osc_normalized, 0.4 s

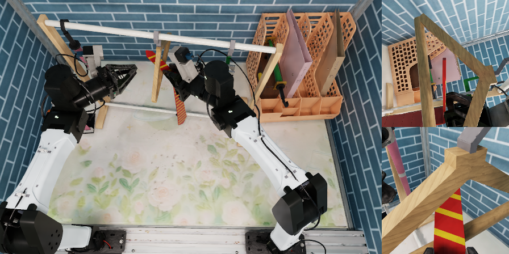R 467 50 351, 60 78 -18, 79 -61 1, 24. L 454 152 364, 61 -78 -9, -20 -26 94, 30. Camera 53 -17 922, 38 0 -92, 1 -100 0

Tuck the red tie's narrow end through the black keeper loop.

[0.000, 0.000, 0.000, 0.000, 0.000, 0.000, 0.99, 0.000, 0.000, 0.000, 0.000, 0.000, 0.000, 0.35]
